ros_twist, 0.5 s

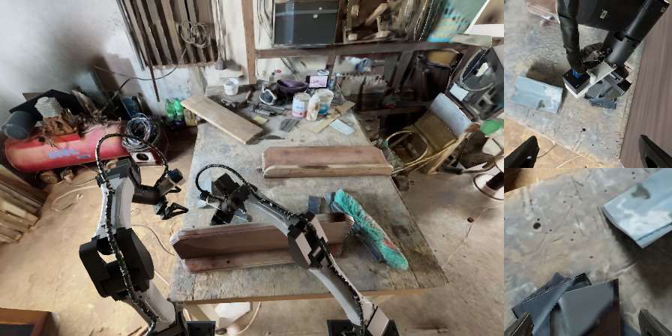R 399 188 52, 17 48 -86, 94 -33 0, 92. L 362 298 215, 31 -64 -70, -90 -44 1, 92. Camera -83 42 872, 67 1 -75, 0 -100 -2

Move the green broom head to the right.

right_twist: {linear: {x: 0.076, y: -0.160, z: 0.028}, angular: {x: -0.07, y: 0.27, z: -0.59}}
right_gripper: {position: 0.064}
left_twist: {linear: {x: 0.000, y: 0.000, z: 0.000}, angular: {x: 0.00, y: 0.00, z: 0.00}}
left_gripper: {position: 0.093}
